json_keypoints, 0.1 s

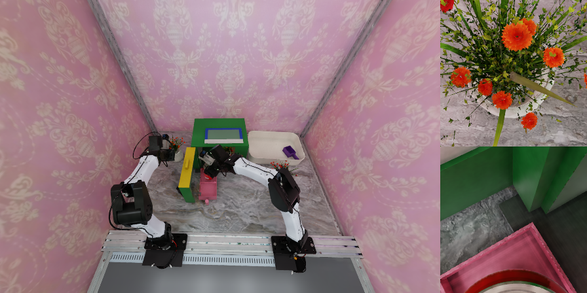R 358 119 115, 30 56 -78, 88 -47 0, 64. L 431 356 149, 64 0 -77, 1 -100 0, 49. Camera -100 40 889, 63 2 -78, 2 -100 0
{"right": {"points": [322.4, 52.3, 208.6, 321.1, 138.8, 115.5, 394.7, 99.2, 115.2]}, "left": {"points": [354.8, 356.3, 241.7, 431.3, 321.7, 149.3, 430.9, 391.0, 149.0]}}

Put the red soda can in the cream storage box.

{"right": {"points": [322.3, 50.6, 272.2, 328.6, 135.9, 181.0, 390.4, 102.4, 181.0]}, "left": {"points": [354.9, 356.4, 241.6, 431.4, 321.5, 149.1, 431.0, 391.2, 148.8]}}
